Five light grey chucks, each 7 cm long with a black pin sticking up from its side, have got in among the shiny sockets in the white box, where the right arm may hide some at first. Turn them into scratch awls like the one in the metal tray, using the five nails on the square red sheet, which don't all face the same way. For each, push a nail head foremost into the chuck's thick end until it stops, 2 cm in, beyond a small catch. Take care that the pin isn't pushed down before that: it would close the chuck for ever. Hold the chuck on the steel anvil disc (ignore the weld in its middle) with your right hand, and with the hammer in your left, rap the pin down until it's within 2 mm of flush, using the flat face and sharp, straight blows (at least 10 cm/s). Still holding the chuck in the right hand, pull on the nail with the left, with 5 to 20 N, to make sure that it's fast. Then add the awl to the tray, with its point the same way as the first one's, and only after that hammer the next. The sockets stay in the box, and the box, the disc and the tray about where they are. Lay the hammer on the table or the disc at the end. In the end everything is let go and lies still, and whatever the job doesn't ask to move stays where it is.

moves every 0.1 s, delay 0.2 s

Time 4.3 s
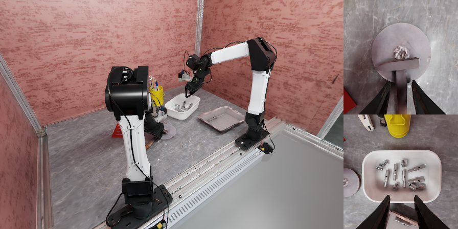C533 R528609470463590524555500584051 L482632411530590530582492443024

L500505495499501500480
L500505495499501500480
L499504495499500501480
L500504495
L499505495
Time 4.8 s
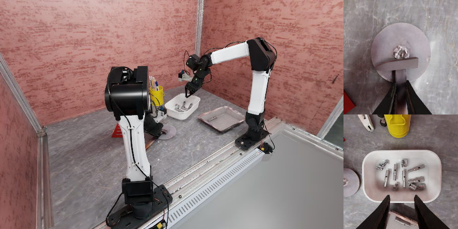C533 R528609470463590524555500584051 L482632411532590531582491443021

L499505495
L499505495
L500500491496500501490
L500495488494500501490
L498483486495499501490
L495471485496498501490
L484468477499493501490
L474467474503489502490
L464474465505484502490
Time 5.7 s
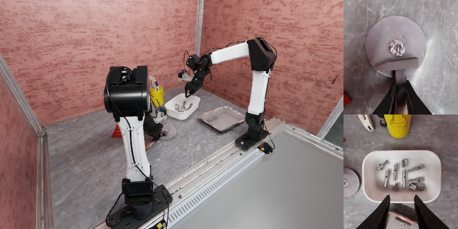C533 R528609470463590524555500584051 L482630405532591525582486445021

L461486454503481501490
L461494454502481501490
L463496459503482502490
L472501476505487503490
L479508489507492503490
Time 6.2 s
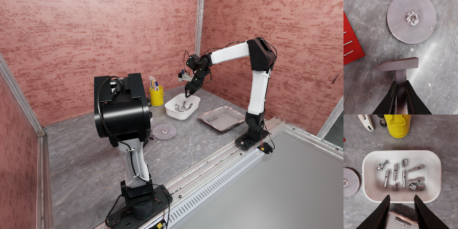C533 R528609470463590524555500584051 L465627387524591534593488466021

L488515500506497503490
L493517506506499503490
L496511508504500502490
L498506507503500502490
L498501506503500501490
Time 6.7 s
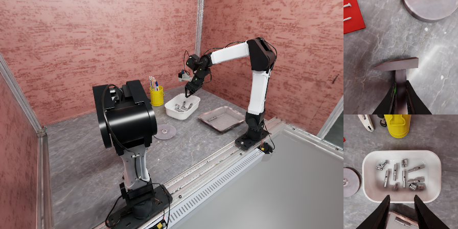C533 R528609470463590524555500584051 L461635381521591536596489473021

L499501503
L499501502
L499501502
hold
hold
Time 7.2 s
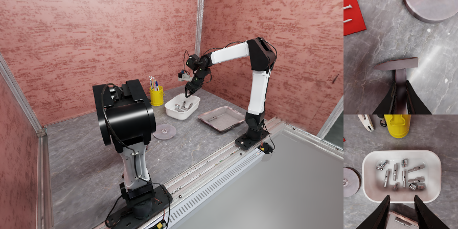C533 R528609470463590524555500584051 L461635382520591537596490473021

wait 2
R502501503499505498500 L500501502501500501520
R504503506499510497500 L500501501501500501520
R504504511497520495494 L499501501501500501517
R506507512495528494494 L499499501
R505507513493534493493 L501493497498500500500
R505508512492538494500 L503489491495500499500
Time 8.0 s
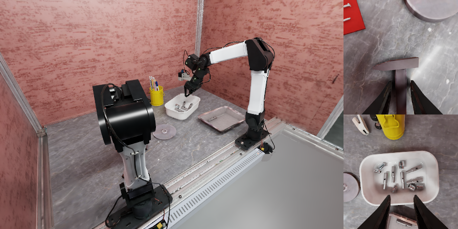C533 R527609474467590528565501576045 L461635382520590538596490473039

R506508512491540493495 L499477493495496500500
R508508511491541493500 L494464500496493503500
R509508510490541493495 L487466511496481505496
R511508508490541492500 L485474517493470505500
R511508507490542492495 L486489518489459502494
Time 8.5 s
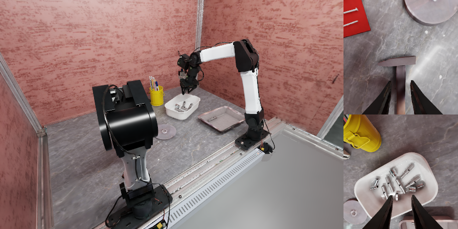C533 R523610481484594530592503540038 L460628383517591537597491477038

R512508507490542491500 L485498518486450501500
R510510510492540493500 L485501519485445500494
R507511511493538494500 L484500519486442500500
R508516509495529496500 L482497522490441503495
R509520508497522497500 L481496522493441505500
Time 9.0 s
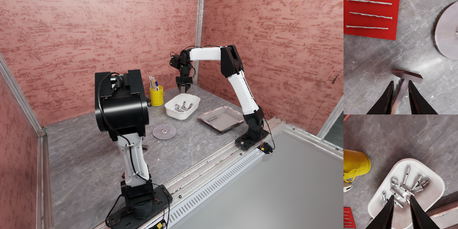C533 R517612488497597526600504495034 L456627393501596527596491528029

R515521501497514495500 L481496522498442510494
R515520498498509494500 L481496521502442513500
R514517497498505494500 L482497518503442517494
R514514497498504493500 L482496517504443518500
R512509498499503494500 L482496517505444519500
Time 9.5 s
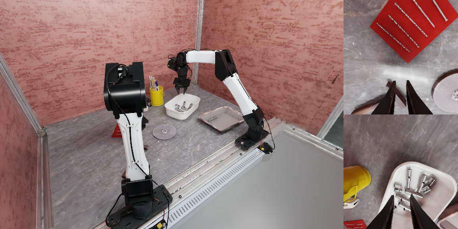C533 R517617489501597523598504479034 L451628404479596518559498580021

R512508499499502495500 L483495516505445518500
R511508499499502495500 L486495514506454515500
R511508498499502495500 L489496512506463511500
R511507498499502495500 L492495500503476509500
R509506499499501496500 L493494494500485507500
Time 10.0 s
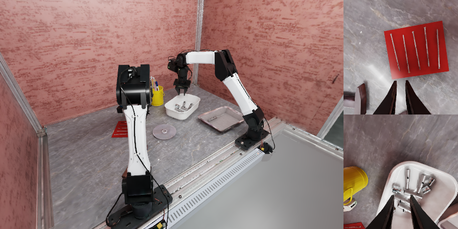C533 R518617490502597524597503477034 L449629415458590509506493600020

R506503500 L494494489497492506500
R504502500 L495494490496495505500
R502502499 L495494492496497505500
L495494493496498505500
L496496493496499505500
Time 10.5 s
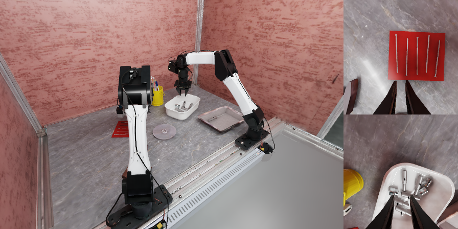C533 R520619490505597524597501476034 L449629414456589506494490599020

L498498494496500503500
L499500496497500502500
hold
hold
hold
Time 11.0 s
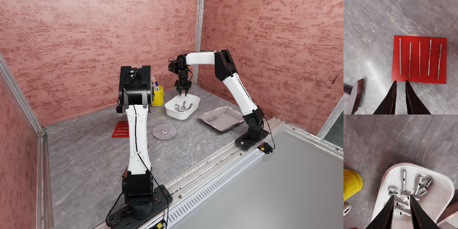C533 R520619490506597523597500476034 L448627413452588502493494600020

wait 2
L497500502502501500500
L493501503
L485502502502500501500
L478504501502500502500
L472505499
L470507496500501503500
